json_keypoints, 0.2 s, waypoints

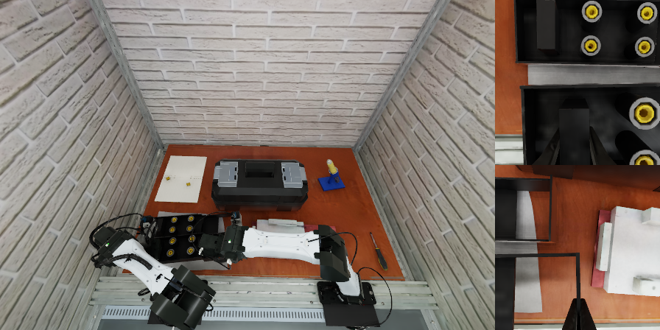R 141 85 117, 43 -6 -90, 8 -99 11, 3. L 118 395 108, 35 -7 -93, 8 -99 11, 23. Camera -118 60 895, 63 0 -78, 1 -100 1
{"right": {"points": [89.0, 92.5, 225.4, 139.7, 96.3, 116.1, 141.5, 73.6, 118.5]}, "left": {"points": [75.9, 403.4, 220.0, 119.4, 373.6, 110.1, 115.8, 416.2, 105.5]}}

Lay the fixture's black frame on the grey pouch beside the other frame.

{"right": {"points": [82.0, 119.9, 199.9, 138.6, 121.4, 93.7, 139.6, 101.5, 95.8]}, "left": {"points": [74.6, 428.8, 203.8, 124.3, 412.0, 95.3, 123.4, 431.9, 93.7]}}
